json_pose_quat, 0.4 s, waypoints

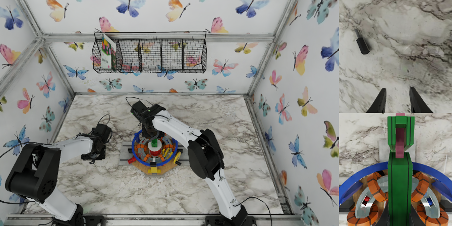R 368 11 109, 30 -1 -95, 0 -100 2, 22. L 297 322 37, 25 45 -86, 21 -89 -41, 35. Camera -122 -60 883, 63 0 -78, 0 -100 0
{"right": {"position": [0.368, 0.011, 0.109], "rotation": [0.007, 0.988, 0.002, 0.152], "gripper": 0.022}, "left": {"position": [0.297, 0.322, 0.037], "rotation": [0.224, -0.961, -0.073, -0.147], "gripper": 0.035}}

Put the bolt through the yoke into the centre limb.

{"right": {"gripper": 0.019}, "left": {"position": [0.309, 0.348, 0.052], "rotation": [0.222, -0.896, -0.246, -0.294]}}
